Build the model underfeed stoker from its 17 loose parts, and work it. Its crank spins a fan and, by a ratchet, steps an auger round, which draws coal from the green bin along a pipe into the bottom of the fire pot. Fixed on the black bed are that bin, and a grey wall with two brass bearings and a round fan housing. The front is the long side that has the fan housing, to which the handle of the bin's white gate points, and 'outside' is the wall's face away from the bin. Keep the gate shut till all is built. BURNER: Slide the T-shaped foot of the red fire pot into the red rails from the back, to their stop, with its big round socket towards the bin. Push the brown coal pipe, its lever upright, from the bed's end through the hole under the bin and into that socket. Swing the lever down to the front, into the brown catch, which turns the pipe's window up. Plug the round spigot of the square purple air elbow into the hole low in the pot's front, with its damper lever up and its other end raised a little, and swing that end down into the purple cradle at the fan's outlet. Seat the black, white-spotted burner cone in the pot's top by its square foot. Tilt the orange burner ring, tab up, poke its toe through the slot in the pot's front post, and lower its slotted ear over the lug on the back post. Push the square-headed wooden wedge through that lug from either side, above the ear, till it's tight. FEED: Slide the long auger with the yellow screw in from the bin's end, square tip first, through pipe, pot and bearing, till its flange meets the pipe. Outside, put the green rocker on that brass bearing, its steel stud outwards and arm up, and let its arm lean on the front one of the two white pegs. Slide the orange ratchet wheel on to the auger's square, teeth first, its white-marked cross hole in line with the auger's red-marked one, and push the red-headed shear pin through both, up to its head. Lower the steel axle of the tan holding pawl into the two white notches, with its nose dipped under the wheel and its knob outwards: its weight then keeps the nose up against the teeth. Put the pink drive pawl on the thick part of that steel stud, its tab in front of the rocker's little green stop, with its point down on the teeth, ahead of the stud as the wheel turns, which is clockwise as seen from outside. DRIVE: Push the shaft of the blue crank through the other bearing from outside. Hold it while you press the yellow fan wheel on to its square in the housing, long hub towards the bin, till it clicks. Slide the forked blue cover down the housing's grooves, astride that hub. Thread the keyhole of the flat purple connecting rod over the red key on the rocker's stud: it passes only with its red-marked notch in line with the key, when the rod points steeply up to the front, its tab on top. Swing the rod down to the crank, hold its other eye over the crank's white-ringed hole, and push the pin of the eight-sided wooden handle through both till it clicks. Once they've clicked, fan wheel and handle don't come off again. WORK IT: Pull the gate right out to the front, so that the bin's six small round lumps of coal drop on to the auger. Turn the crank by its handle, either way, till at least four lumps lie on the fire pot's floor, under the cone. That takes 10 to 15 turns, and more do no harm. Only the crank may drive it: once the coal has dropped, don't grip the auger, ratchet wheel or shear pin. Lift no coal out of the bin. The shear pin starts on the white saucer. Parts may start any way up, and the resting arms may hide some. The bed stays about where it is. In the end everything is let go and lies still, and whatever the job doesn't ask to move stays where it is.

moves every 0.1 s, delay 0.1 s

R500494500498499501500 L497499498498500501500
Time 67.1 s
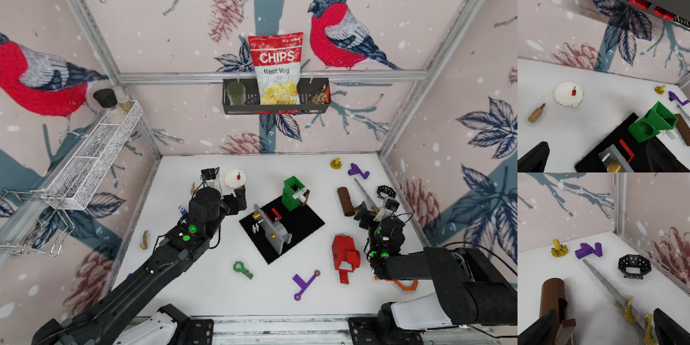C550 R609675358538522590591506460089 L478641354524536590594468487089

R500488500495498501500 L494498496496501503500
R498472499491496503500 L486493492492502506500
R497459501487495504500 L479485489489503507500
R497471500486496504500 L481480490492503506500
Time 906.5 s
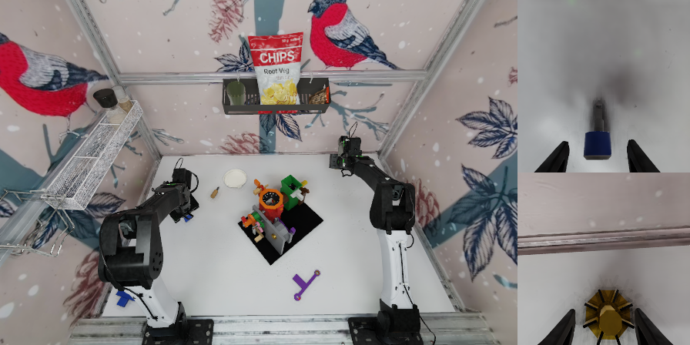C550 R595692433509570571600496491055 L425692362476593528573498568052

R500501500499500500460 L501500499500500500460
R500501500500500500461 L500499500500500500465
R500500501500500500483 L500499500500500500479
R501500501500500500485 L500500500500500500479
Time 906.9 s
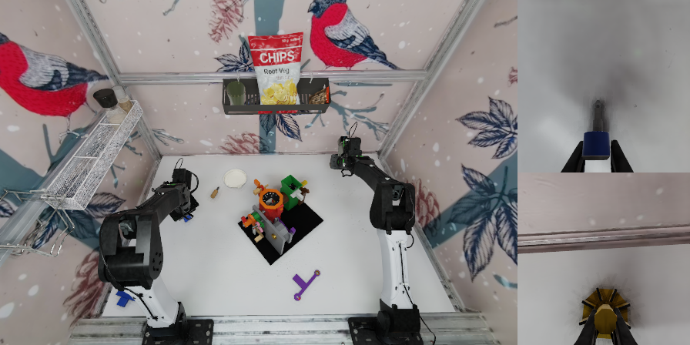C550 R595692433509571570600496491016 L425692362476593528573498568022

R500500501500500500485 L500499500500500500479
R501500501500500500485
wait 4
R500488501501500500490 L500488502502500500490
R500476501503500500490 L500476503504500501490
R505459501503501500490 L507467497504503500490
R510442501505502500490 L513457491505506499490
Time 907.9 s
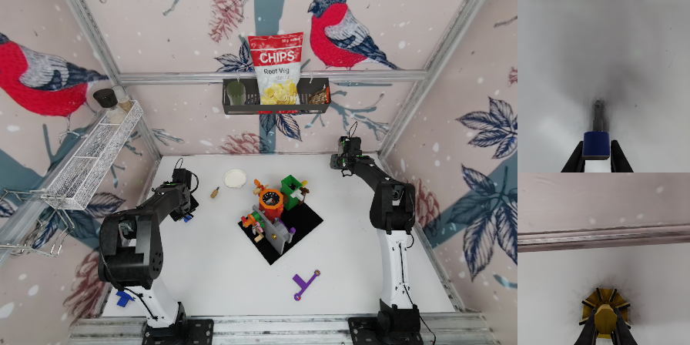C550 R595692432509572569600496491016 L425691362476593528574499568022

R514430499505503500490 L519453490509511500490
R515425497506503500490 L522457490511514501490
R514424493505503500490 L525468487509516501490
R508423484504502501490 L528479486508517501490
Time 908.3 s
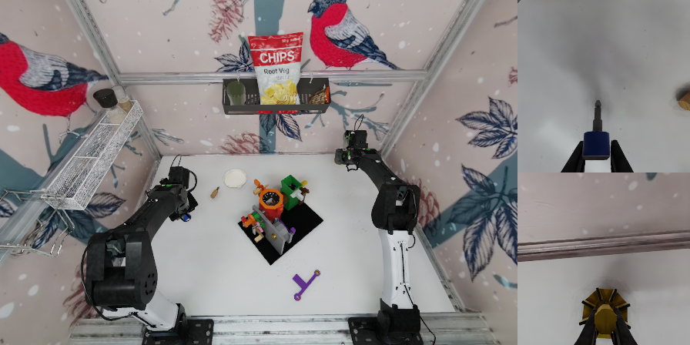C550 R599683432511572568599496489016 L429681358479591535579495561022

R502424475504502502490 L529482486509518502490
R498430470503501503490 L529482488510518502490
R489440466501501507490 L530480489512519501490
R481454463498501511490 L531480489514520501490
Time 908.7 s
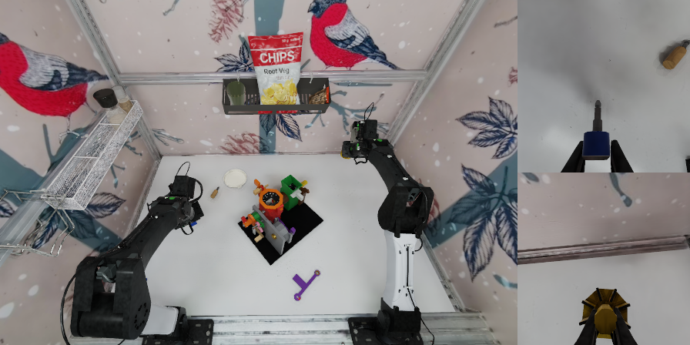C550 R600667427511572569599497488016 L437679350485590541588494547022

R480470466496501511490 L527483492512517501490
R477479467493502514490 L530483490513519501490
R474480469492502518490 L533483490514521501490
R469481465490503521490 L537483485515524501490
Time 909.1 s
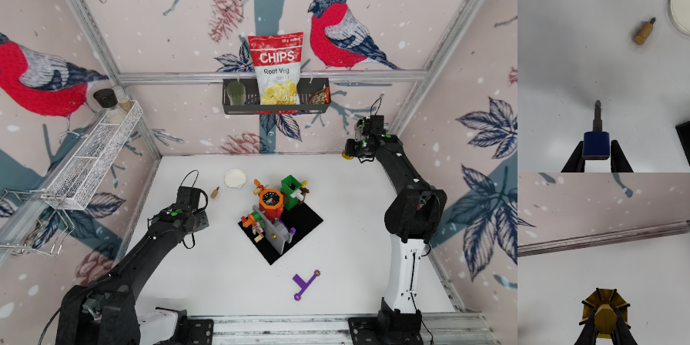C550 R597664417503579562599508485016 L446678342493586550596493526022

R466476462489504523490 L539481485516526501490
R465470461489505523490 L538480486516526500490
R464467461489506523490 L538481486516526500490
R465467460488507523490 L538482485515525500490
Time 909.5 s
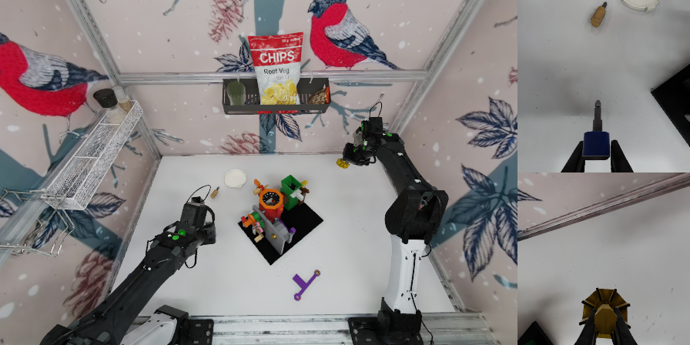C550 R590666409491586550595523478016 L455677335505582557600492503022

R465470459487507523490 L538482485516526500490
R466472459486508522490 L538482485516526499490
R466473459485508521490 L537482485516525498490
R466473458484508520490 L538481484516525498490
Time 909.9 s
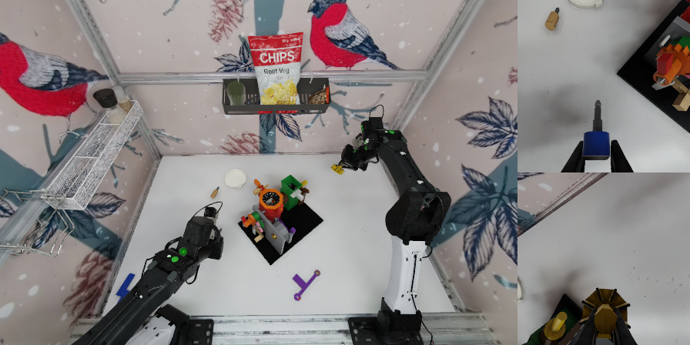C550 R583665399476590536587537466015 L465676327519577561597495476022

R466473457484508520490 L538480484516525497490
R466474456483509520490 L538480484517525497490
R467475456482509519490 L538480484517525496490
R467478454480510519490 L539480484517525495490
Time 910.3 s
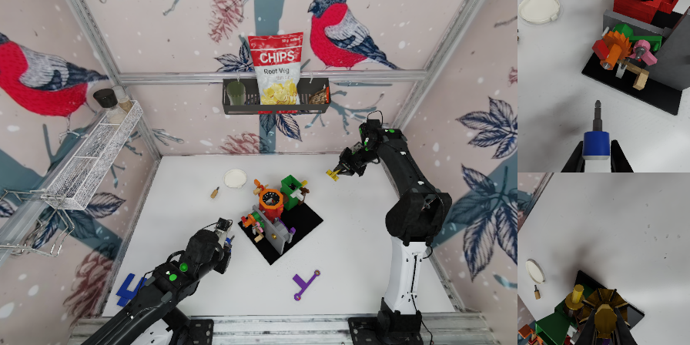C550 R575663389463590523576544451015 L475676319535571562588499452022

R467482453478510518490 L540479484517525494490
R468484452477510517490 L543480487518525493490
R468482454477510517490 L546482489518525493490
R468481455477510516490 L546483497518521492490
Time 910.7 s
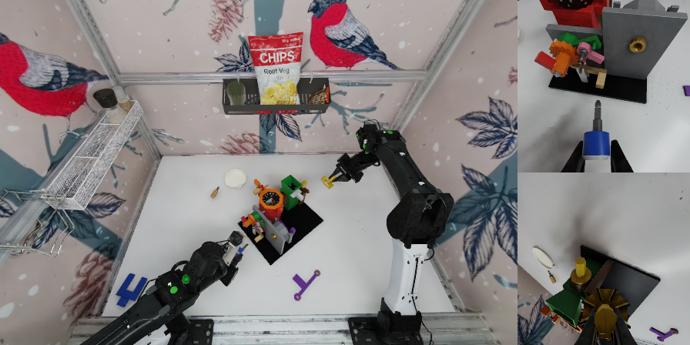C550 R567663379450586508563542435015 L484676312550565557573505431022

R469480455477510516490 L547483505518518491490
R469480455476509515490 L544474514517512489490
R470479455476509514490 L541463520516508487490
R467480455479507513490 L534458519515505486490
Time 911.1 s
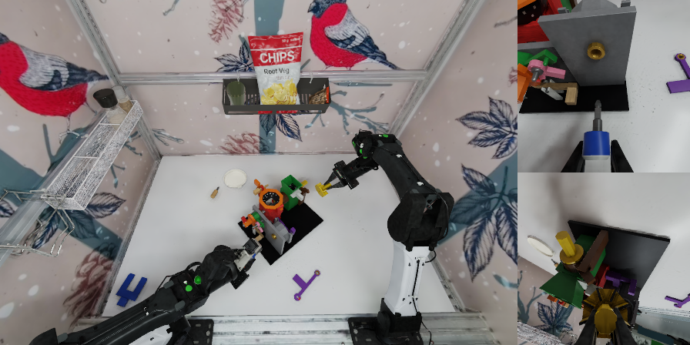C550 R559663368438578493549532419015 L495681313558562553560511421022

R464481452482504511490 L529455517513503486490
R462481451488499508490 L523457512512503487490
R461480454493495506490 L519461509510502489490
R463482457497493505490 L515466506509502490490
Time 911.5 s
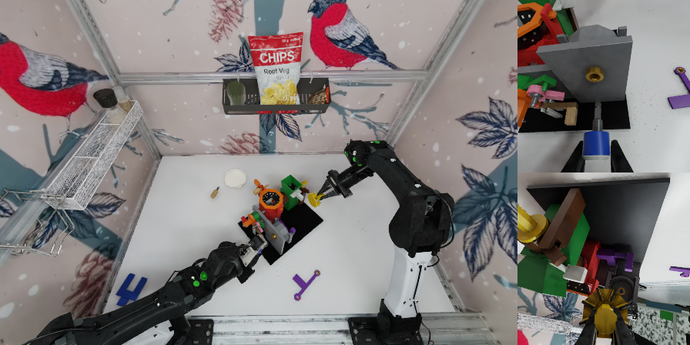C550 R551663357433572482546522414015 L498678315561557555559513421022

R463485465499491504490 L511474506507501492490
R465488472499491503490 L508480506506501494490
R468489479500492502490 L506485506505500495490
R473490482499493502490 L506487505505500496490
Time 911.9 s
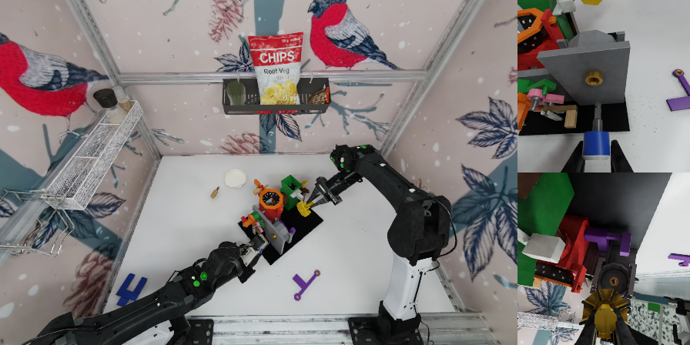C550 R540662348434571474554521419015 L499678315562557555559513420022

R482490486499496502490 L506486504505500495490
R485492488498496501490 L507484504505500495490
R486493489497497501490 L507483504506500494490
R485494489496496501490 L507483504506500494490
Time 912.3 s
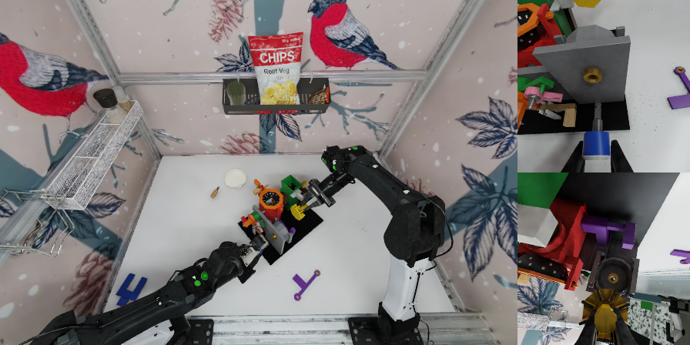C550 R535661346435570471559522422015 L499678315561558554559513420022

R486497487494496500490 L506483505506500494490
R489498487494497500490 L506484505505500494490
R493496487494498500490 L506483505505500494490
R495494488495499500490 L507484504505501494490
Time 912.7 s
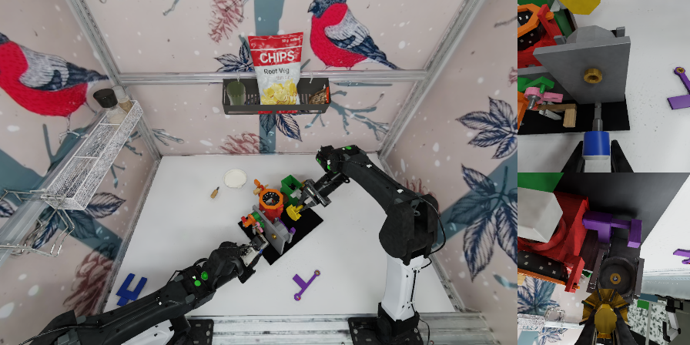C550 R531662346436570469561522424015 L499678315561557554559513420022

R497496490496499499490 L507483504505501494490
R498499492497499499490 L507483504505501494490
R499501493498498498490 L506483504505500494490
R499501493498498498490 L506483504506500494490
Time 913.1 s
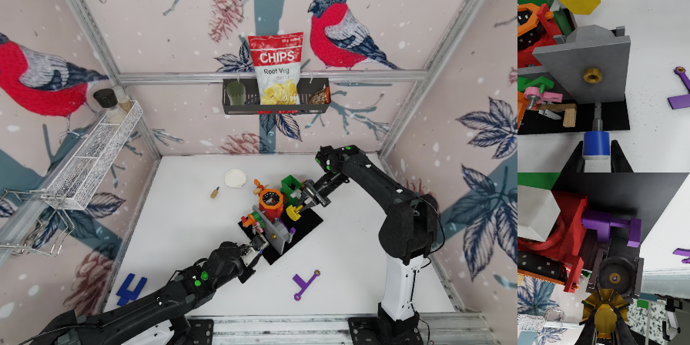C550 R531662345436570468561521424015 L499679315561557554559513420022

R499500493498498498490 L506483504506500494490
R499499493 L507483504505500494490
R499497493 L507482504505500494490
R499497492 L507482504505500494490
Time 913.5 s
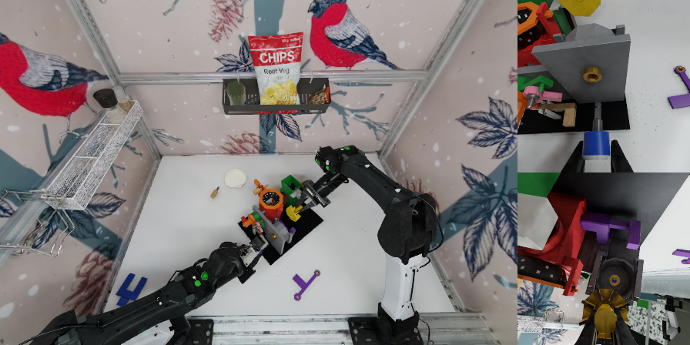C550 R531663346437570468561520424015 L499679315561558554559513420022

R499497492 L507482504505500494490
R499498492 L507482504505500494490
R499498492 L507482504505500494490
R499498492 L506483505505500494490
R499498492 L505484505505500495490
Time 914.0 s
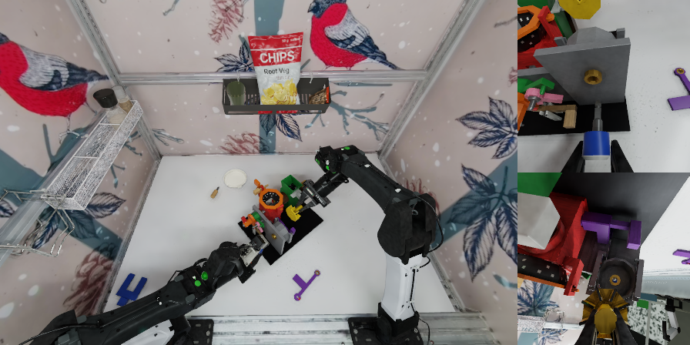C550 R531663346437570468561521424015 L499678316562556555559513420022

R499498492 L503488503504500496490
R499497492 L503491502503500497490
R500497494 L502492502
R501498496 L501493501
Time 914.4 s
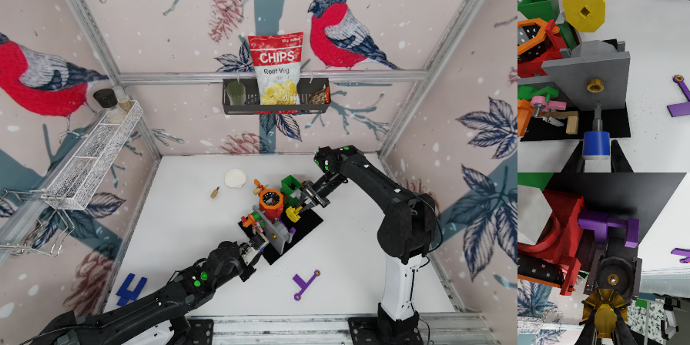C550 R531663345438571467562519424015 L500676316563553556559514421022

R501498497 L501495501
R501498498 L501495501
R501498498 L501495501
R501498498 L501495501
R501498498 L501495501
R501498498 L501495501
R500498498 L501495501
R500498499 L501495501
R500498499 L501495501
R500498499 L501495501
R500498499 L501496501
R500498499 L501497500
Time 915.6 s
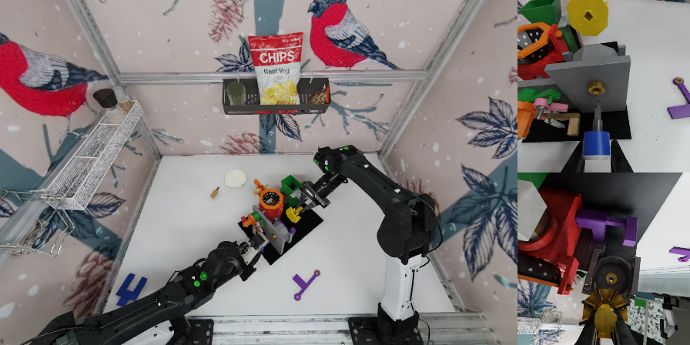C550 R531662344438571466563519425015 L500675317564552557560514421022

R500498499
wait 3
R500501499 L500500500502500502490
R500504498499501500490 L500500500504500503490
R500511497497501499490 L500501500509500507490
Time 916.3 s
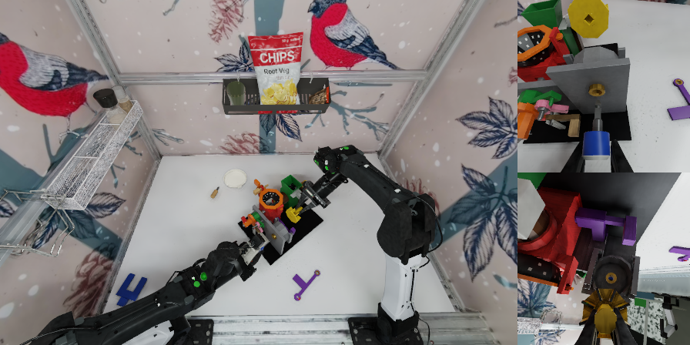C550 R531662344438571466563518424015 L500675317564551558560515421022

R500519495495501497490 L499501500513500510490
R499523495493501496490 L498503501517499514490
R499526496493501496490 L496506502519498516490
R498528497493502496490 L494508503520497518490
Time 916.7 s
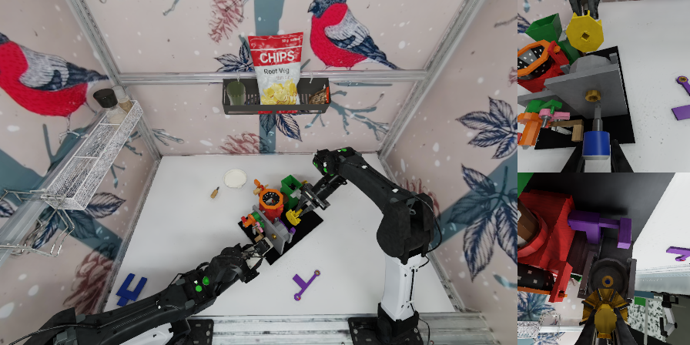C550 R531665343440571463563515424015 L502673316561548563556529423022

R499530496494502497490 L493509504521497518490
R497521496497502498490 L492507505522496518490
R494512496501501500490 L492505505522496518490
R491506495502501501490 L493503506521496517490
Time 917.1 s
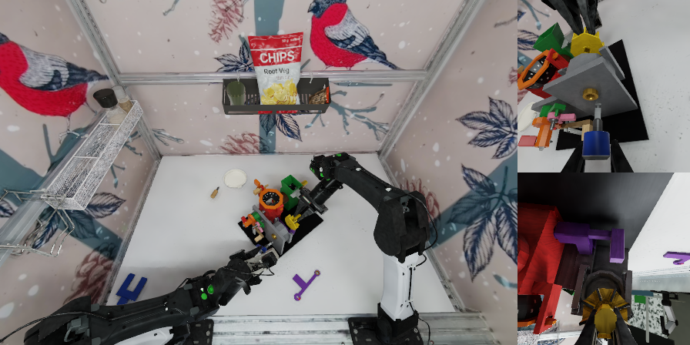C550 R530671341441571460563510423015 L501676316553543573548556432022

R489501494502502502490 L494502507520496515490
R490497494502502503490 L495502507515497511490
R492492496503502503490 L495502506511497508490
R494491498503502504490 L496500504507498505490
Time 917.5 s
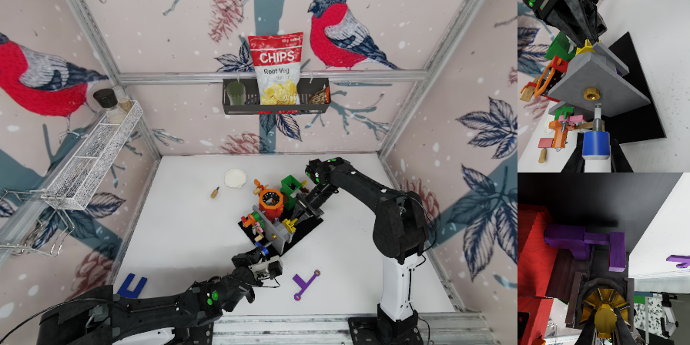C550 R528674339442571460564510424015 L501676317548537580541571443022

R496491499502502503490 L496502502504498504490
R498496499501502502490 L495505501501499503490
R498499500 L495508501500499503490
R499501501500501501490 L495508500499499503490
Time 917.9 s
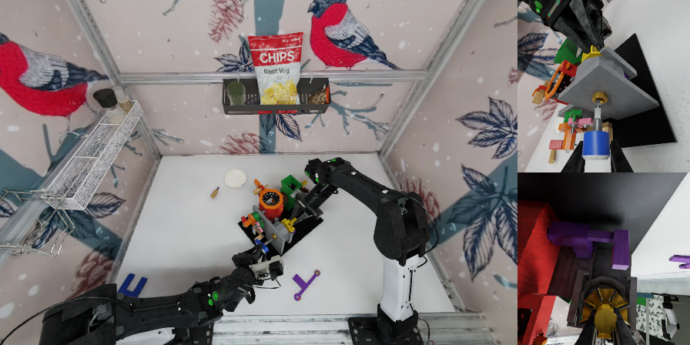C550 R527673339441571461564511424015 L501674318548534581541573446022

R499504501 L496509500499499503490
R500506502498501500490 L495509500499499503490
R500507502 L495509500499499503490
R500506502 L495509500499499503490
R500505502 L495509500499499504490
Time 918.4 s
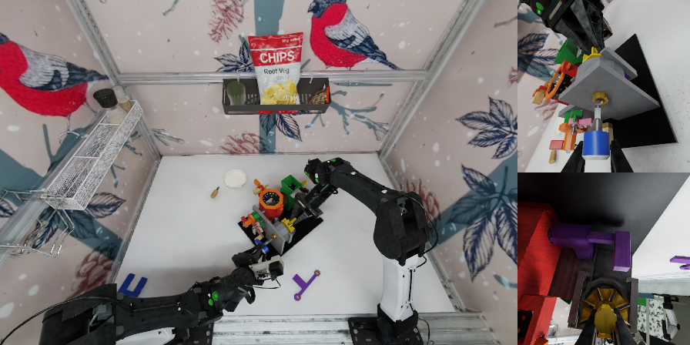C550 R527674340441571461564510423015 L501674318548533581541573446022

R500504502 L495509500499499503490
R500504502 L495509500499499503490
R500504502 L495509500499499503490
R500503502 L495509500499499503490
R500504502 L495509500499499503490
R500504502 L496508500499499503490
R500504502 L497506500
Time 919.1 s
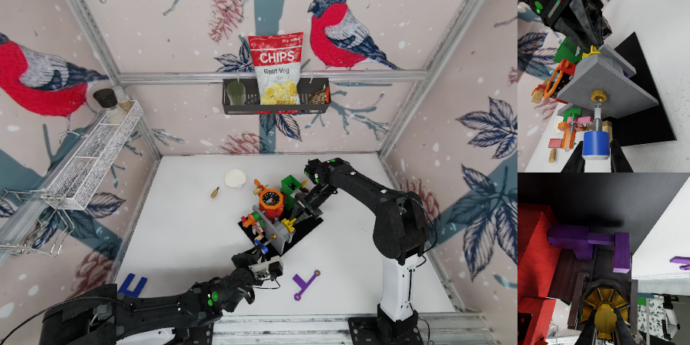C550 R527674340441571461564510423015 L501675318547534581541573446022

R500504502 L498504500
R500504502 L498504500
R500503502 L499504500
R500502501 L499503500
